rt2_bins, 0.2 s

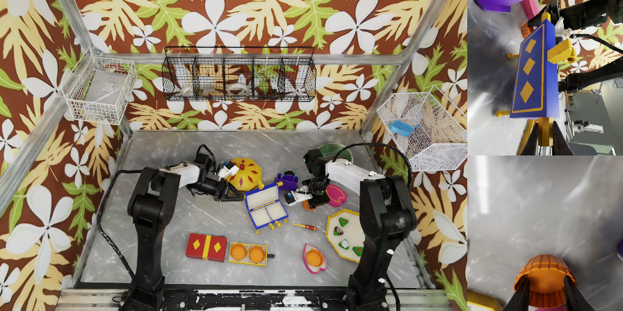R 341 -235 25, -1 -1 -100, 97 23 -1, 33. L 321 37 100, -27 -94 -21, -29 -13 95, 14. Camera -117 59 888, 63 0 -78, 0 -100 0

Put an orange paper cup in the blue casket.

0 129 128 131 128 126 128 128 128 128 128 128 128 128 255
